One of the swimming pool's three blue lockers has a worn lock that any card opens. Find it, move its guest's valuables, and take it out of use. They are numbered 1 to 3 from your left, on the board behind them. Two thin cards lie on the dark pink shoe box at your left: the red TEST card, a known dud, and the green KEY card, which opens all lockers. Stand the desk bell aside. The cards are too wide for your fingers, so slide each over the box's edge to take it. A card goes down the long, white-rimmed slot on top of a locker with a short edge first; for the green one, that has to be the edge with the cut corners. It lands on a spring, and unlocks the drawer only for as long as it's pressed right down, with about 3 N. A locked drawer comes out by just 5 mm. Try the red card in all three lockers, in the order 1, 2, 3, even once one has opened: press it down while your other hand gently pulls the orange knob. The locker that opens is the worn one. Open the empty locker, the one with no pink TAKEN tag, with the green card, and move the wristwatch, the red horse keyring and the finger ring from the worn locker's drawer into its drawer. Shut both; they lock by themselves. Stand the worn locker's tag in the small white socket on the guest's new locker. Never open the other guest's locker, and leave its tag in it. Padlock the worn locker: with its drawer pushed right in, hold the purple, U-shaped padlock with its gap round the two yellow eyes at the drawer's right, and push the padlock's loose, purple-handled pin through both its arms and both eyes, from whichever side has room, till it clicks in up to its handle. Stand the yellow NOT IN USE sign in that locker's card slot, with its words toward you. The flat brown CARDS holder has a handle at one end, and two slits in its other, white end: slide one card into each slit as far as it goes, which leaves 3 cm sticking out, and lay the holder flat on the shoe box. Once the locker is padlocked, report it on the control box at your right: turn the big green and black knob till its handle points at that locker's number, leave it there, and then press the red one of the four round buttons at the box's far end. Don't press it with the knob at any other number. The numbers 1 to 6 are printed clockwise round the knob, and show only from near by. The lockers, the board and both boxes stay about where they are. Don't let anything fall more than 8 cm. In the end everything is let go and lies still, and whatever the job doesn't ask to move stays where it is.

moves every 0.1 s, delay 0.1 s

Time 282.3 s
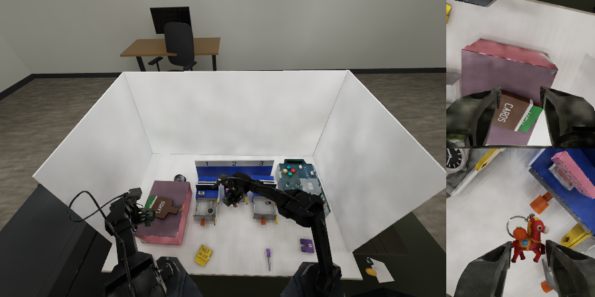C546 R502723370499600501562500578036 L407695332499600509401500484050

R435507495498470501490
R435508495499471502490
R435508495500471503490
R435509495501471505490
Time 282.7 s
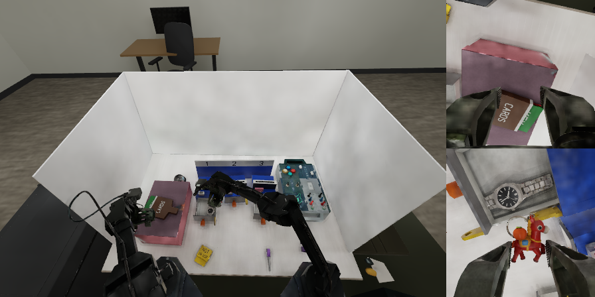C546 R480724372496600500529501596036 L407695332499600509401500484050

R435508495502472506490
R457506495501482504490
R479504493500492501490
R493513493
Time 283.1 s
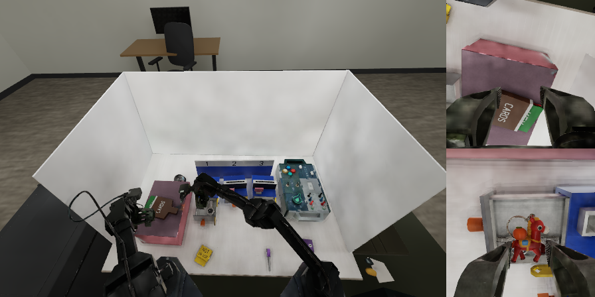C546 R464726372492600501505500600036 L407695332499600509401500484050

R498524494
R499532492
R500537490
R500533490
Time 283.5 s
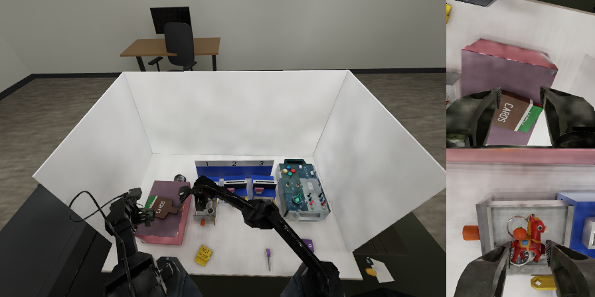C546 R464733372491600502505499600036 L407695332499600509401500484050

R500529490
R499524491
R499520491
R499515491
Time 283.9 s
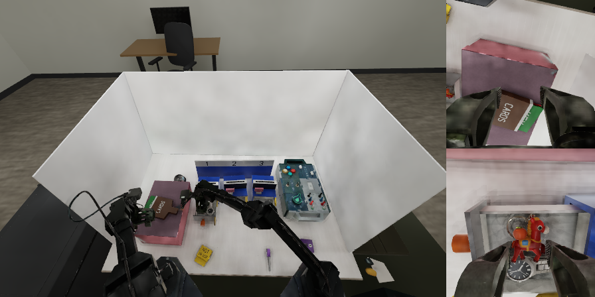C546 R464739372491600502505499600036 L407695332499600509401500484050

R499510492
R499508492
R500509491
R499508491
R499507492
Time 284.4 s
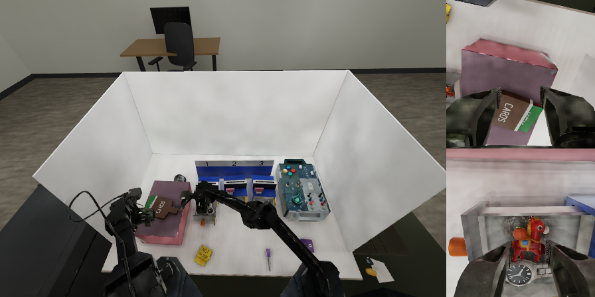C546 R464741371491600501505499600036 L407695332499600509401500484050

R500505492
R499503494
R499501497
hold
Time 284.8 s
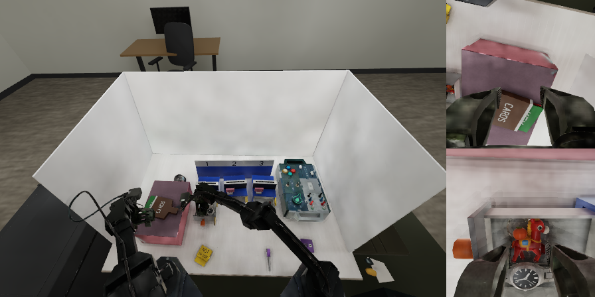C546 R463742369492600500504500600036 L407695332499600509401500484050

hold
hold
hold
R501501501500500500514
R500499501500500501506
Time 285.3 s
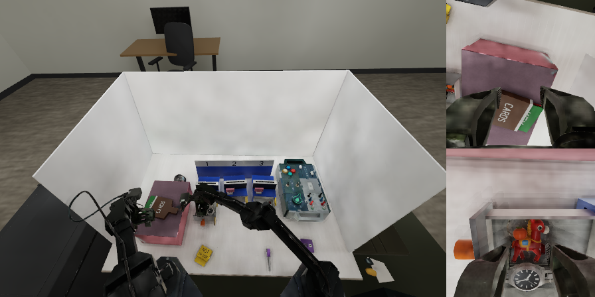C546 R463742369492600500504500600038 L407695332499600509401500484050

hold
hold
R501499502
hold
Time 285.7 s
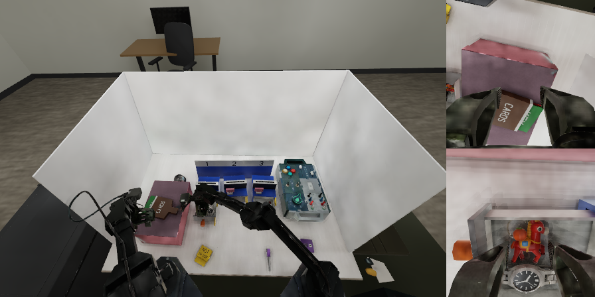C546 R463742369492600500504500600041 L407695332499600509401500484050

hold
R501484501
R502469501
R506451502501503500500
R509437505502506500500
R530452509505518496500
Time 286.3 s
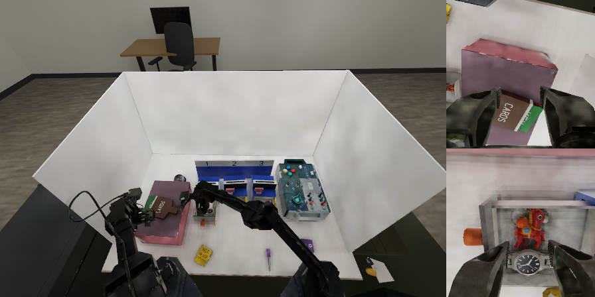C546 R465734368493600499505501600041 L407695332499600509401500484050

R550473511506529493500
R562487514509534493500
R566491515510535494500
R566493514511534496500
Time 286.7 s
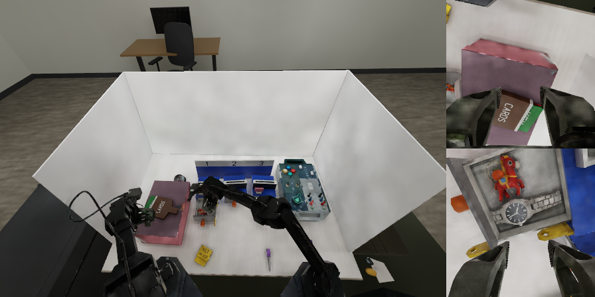C546 R482727370503600505539494592041 L407695332499600509401500484050

R565493513512533497500
R566494512513533498500
R566495512513533499500
R566496512513533501500
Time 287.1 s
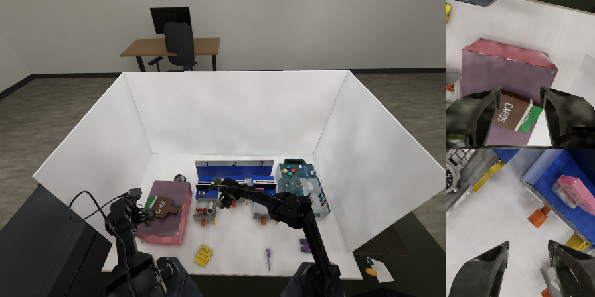C546 R508727373512598516577481560041 L407695332499600509401500484050

R566496512514533502500
R567497513514532503505
R566498512514532504505
R566499511513532506500
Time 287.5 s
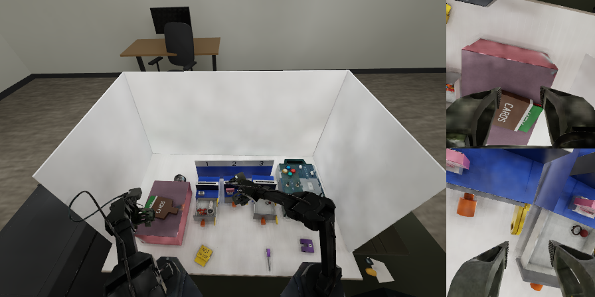C546 R532726376517595525596478519045 L407695332499600509401500484050

R566499511513533506500
R550510510511524505500
R535520509507515503500
R518528507503506501500
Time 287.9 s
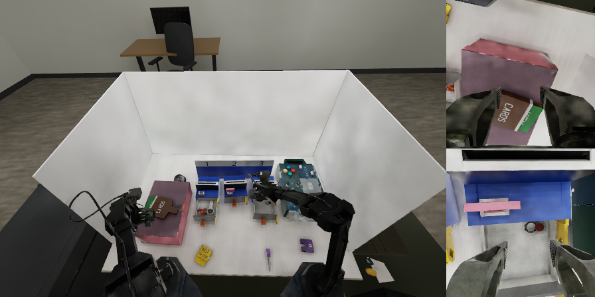C546 R550728380519593532598486483045 L407695332499600509401500484050

R510533505
R506526501
R504515499
R504510498
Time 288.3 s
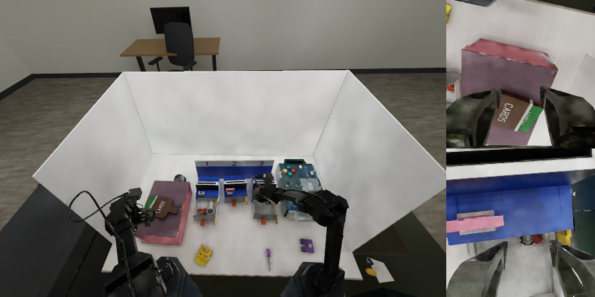C546 R552734381519593533597487482045 L407695332499600509401500484050

R503507498
R504508498
R504508498
R503505498
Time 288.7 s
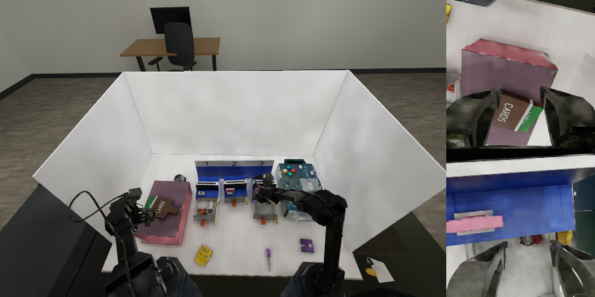C546 R552735381519593532597486482045 L407695332499600509401500484050

R502503499
hold
hold
hold
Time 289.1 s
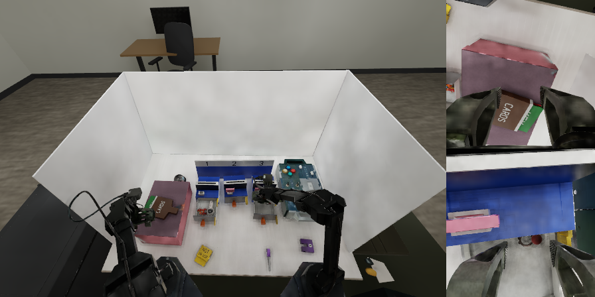C546 R552736381520593532597485482045 L407695332499600509401500484050

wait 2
R501507500
R503515499
R503516500
R503513500
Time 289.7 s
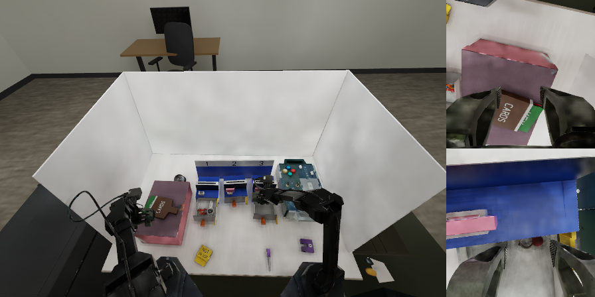C546 R553740381520593532597485482045 L407695332499600509401500484050

R501509500
R500507500
R500505500
R501504499
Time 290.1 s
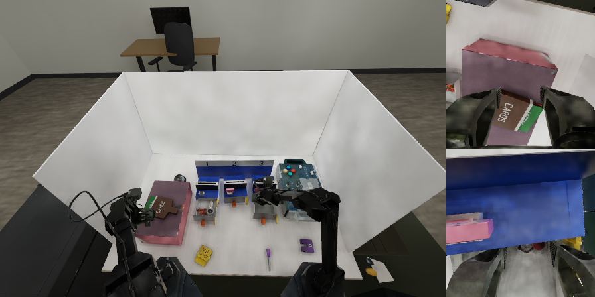C546 R553742381520592533597486482045 L407695332499600509401500484050

R500504498
R500504498
R500504498
R500504498
R500504499499500500474
R500504498498500500474
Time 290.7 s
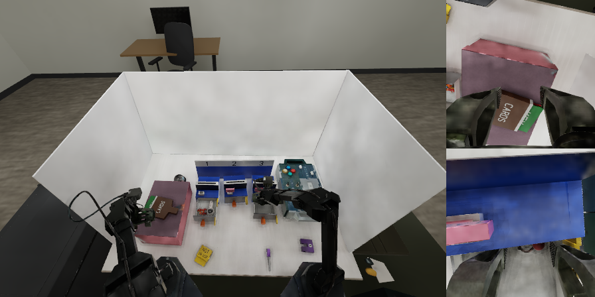C546 R553742382519593533597486482035 L407695332499600509401500484050

R501504498498500500486
R501503499499500500491
R501503498499500499491
R501503498499500499491
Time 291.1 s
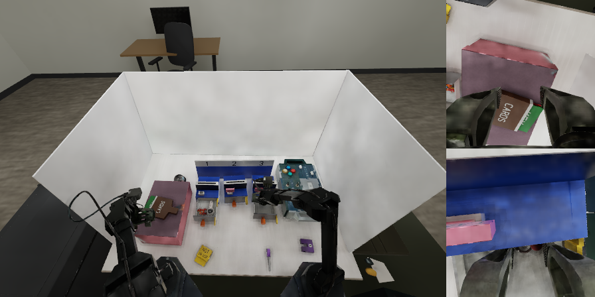C546 R553742382519593532597486482030 L407695332499600509401500484050

R502499497
R503495496
R503489495
R503483494
R501476494
R498470495
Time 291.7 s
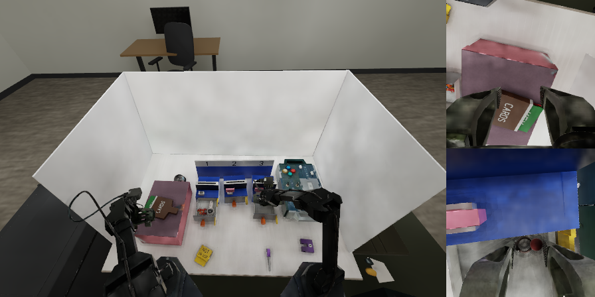C546 R554739379521593530597484482030 L407695332499600509401500484050

R497469493
R496468493
R495477495
R494486498
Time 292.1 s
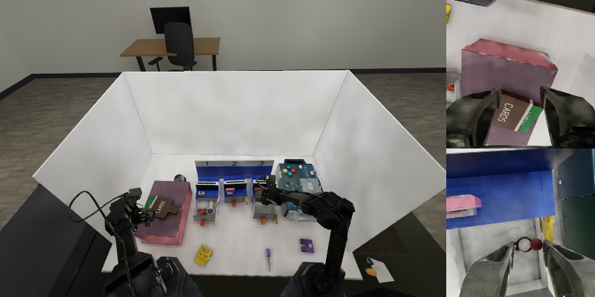C546 R555731376521593530597484481030 L407695332499600509401500484050

R495492500
R496493501
R496495501
R497496501
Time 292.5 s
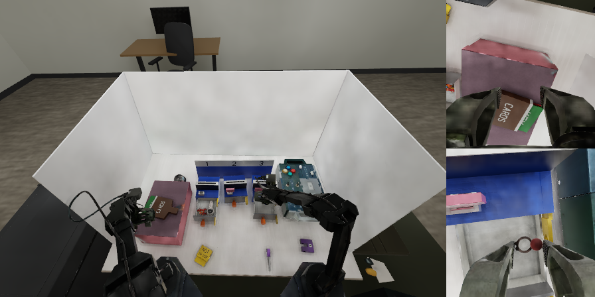C546 R554730376520593531597485481030 L407695332499600509401500484050

R498498501
hold
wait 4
R488500491498496499490
R476500482496492498490
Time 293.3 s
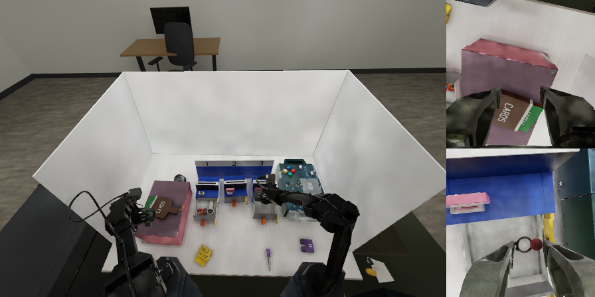C546 R553729376520593531597485483030 L407695332499600509401500484050

R466501476495488497490
R462501481496488497490
R461501486497490497490
R461501492498491497490
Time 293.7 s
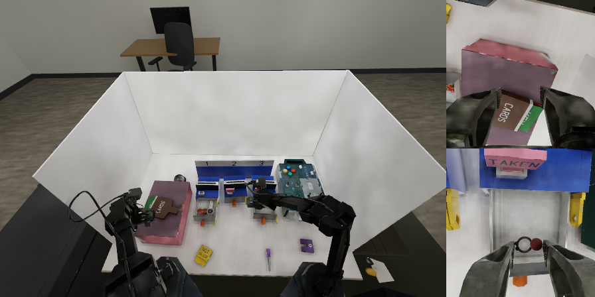C546 R541729369519594529598481497030 L407695332499600509401500484050

R460504496498491497490
R459504499499492498490
R461504500499493499490
R460504500499493499490
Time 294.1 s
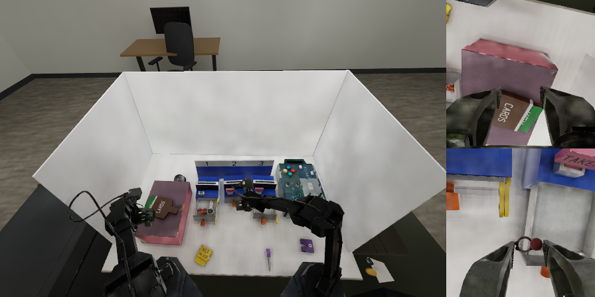C546 R528729368518594530598479507030 L407695332499600509401500484050

R458504500500494499490
R459504499500494499490
R459504500500494499490
R458504500500495500490
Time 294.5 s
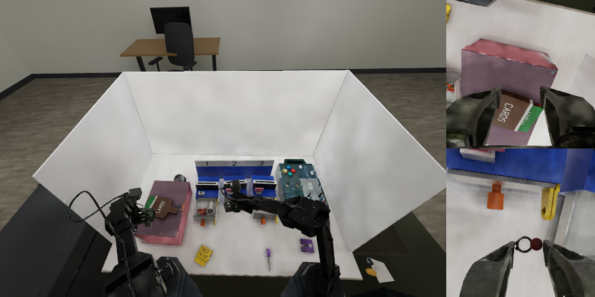C546 R513729368517594531596478515030 L407695332499600509401500484050

R459503501500495500490
R458502500500495500490
R457503499500495501490
R459503499500496501490
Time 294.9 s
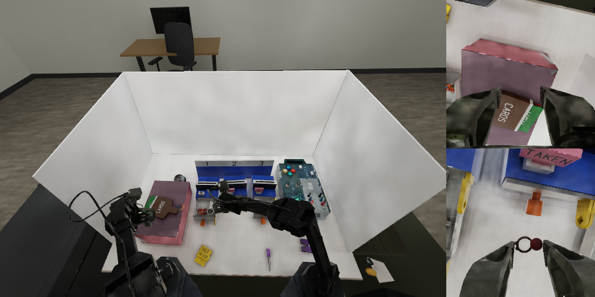C546 R499729368515594532595478521030 L407695332499600509401500484050

R458503502500497501490
R457502504501497502490
R462502504501498502490
R461502507501498503490
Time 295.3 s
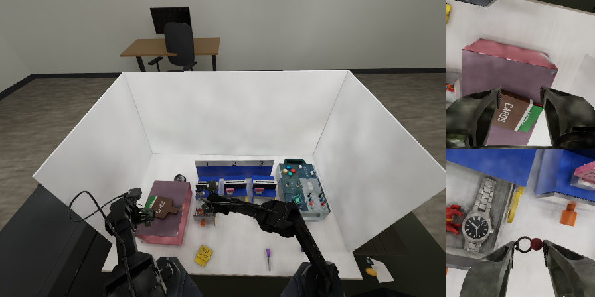C546 R485729369512594533595480524030 L407695332499600509401500484050

R459501510502498504490
R466501510502499504490
R466501511502500504490
R463500513502500505490
